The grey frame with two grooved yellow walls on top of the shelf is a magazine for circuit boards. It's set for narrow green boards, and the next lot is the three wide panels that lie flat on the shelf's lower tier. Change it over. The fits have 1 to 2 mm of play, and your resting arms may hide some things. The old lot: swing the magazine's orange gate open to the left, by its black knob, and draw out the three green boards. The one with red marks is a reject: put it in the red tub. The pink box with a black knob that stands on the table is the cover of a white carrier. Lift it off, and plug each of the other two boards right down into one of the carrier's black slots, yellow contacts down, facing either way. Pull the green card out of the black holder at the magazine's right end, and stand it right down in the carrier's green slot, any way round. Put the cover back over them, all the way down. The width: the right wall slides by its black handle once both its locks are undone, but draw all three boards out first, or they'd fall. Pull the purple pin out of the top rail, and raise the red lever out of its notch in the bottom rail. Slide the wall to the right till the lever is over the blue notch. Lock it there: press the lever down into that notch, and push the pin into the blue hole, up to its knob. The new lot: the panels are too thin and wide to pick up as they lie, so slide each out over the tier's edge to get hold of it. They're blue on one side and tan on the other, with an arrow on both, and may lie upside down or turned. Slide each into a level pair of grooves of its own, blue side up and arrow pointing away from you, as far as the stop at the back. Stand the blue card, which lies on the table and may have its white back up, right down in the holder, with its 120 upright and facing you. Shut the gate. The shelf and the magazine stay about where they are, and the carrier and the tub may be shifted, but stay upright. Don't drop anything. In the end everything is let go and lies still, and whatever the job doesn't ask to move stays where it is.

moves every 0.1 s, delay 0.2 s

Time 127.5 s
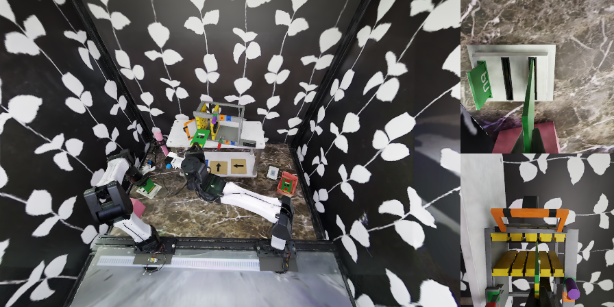C550 R466613361488500599500400500003 L380697356502600503591500458002

L499498501
hold
hold
hold
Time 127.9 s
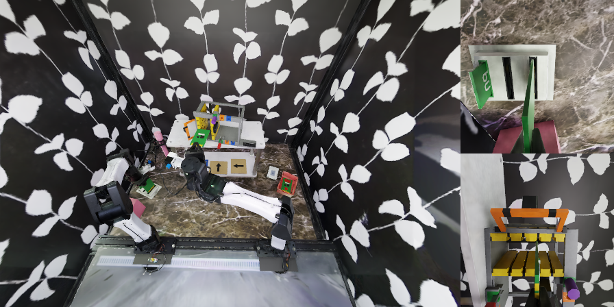C550 R466613361488500599500400500003 L380697356502600503591500458002

L500502499
L500504499
L500505499
L500507498
L500507498
L500507499
L500506499
L500506499
L500506499
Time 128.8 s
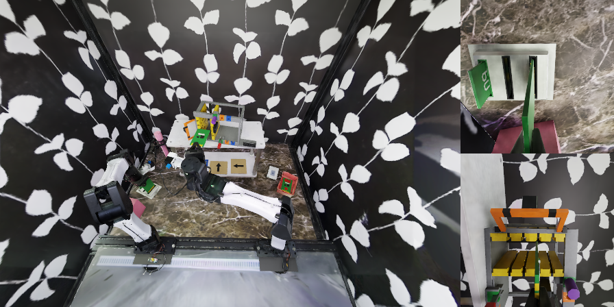C550 R466613361488500599500400500003 L380697356502600503591500458002

L500506499
L500504499
L500502500
hold
hold
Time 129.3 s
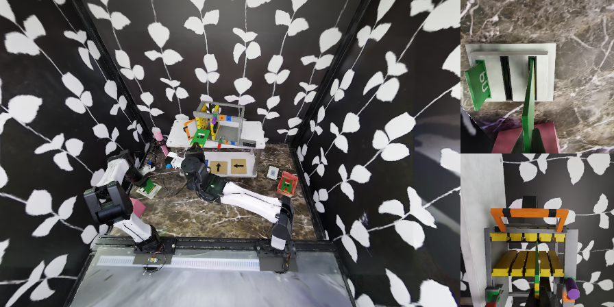C550 R466613361488500599500400500003 L380698356502600503591500458002

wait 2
L500502500
L500503500
L500505500
L500507500
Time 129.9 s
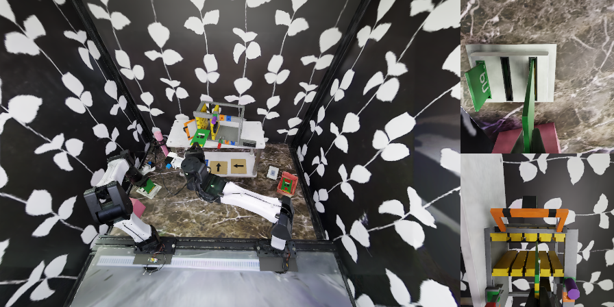C550 R466613361488500599500400500003 L380699356502600503591500458002

L500508501
L500509501
L499506501
L499504501
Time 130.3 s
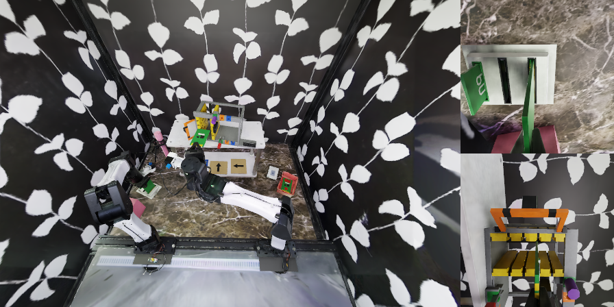C550 R466613361488500599500400500003 L380700356502600503591500458002

L499502501
L500502501
L500502500
L500502500
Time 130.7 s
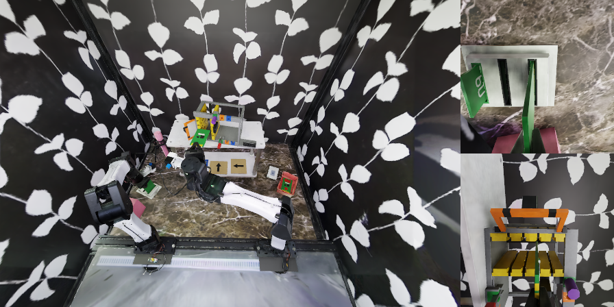C550 R466613361488500599500400500003 L380701356501600504591500458002

L500502500
L500502500
L500502500
L500502500
L500502500
L500502500
hold
R506504487501494504498 L500502500499500500515
R511508474501488508498 L500502500499500500515
R512509470500487509498 L500502500500500500512
R511507467500484511498
R511511467500483511498
R510520469499483508498 L500498499
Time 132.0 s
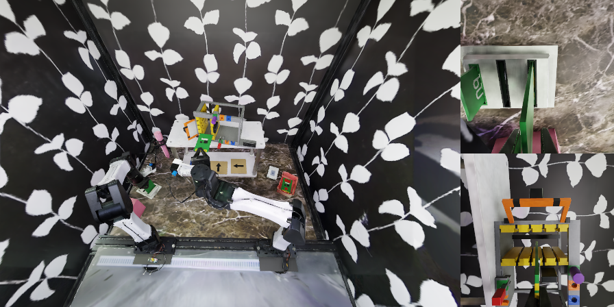C550 R471615354480499598505400500003 L380702356502600503591500458017

R510522468499482508498 L500489499
R511521468499480509498 L500479498
R509521472499482508498 L500475498
R511520473498480509498 L511469494500499497500
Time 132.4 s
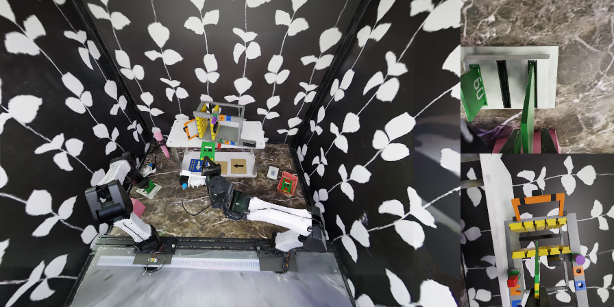C550 R478619345466498594513401502003 L380702356502600503591499458017

R512522472498478509498 L523466488498499493500
R508522477498481507498 L524471487498499492500
R508521482498482506498 L535478488499499490539
R508520487498483506498 L544486489500499488539
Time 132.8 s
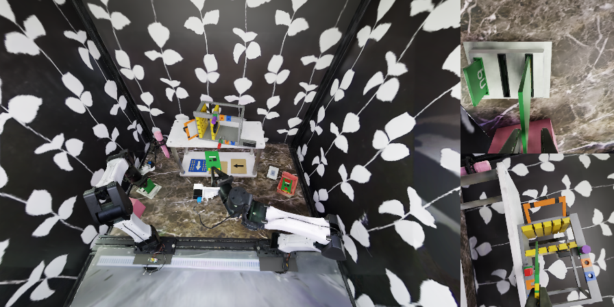C550 R485625336450495586521402506003 L381696355504600502591498458017

R512527488498484505498 L551489489500499487520
R515526491498485506498 L554491486499499485500
R516524494498485506498 L553491485498498485500
R516524497498486506498 L553491485498498484500
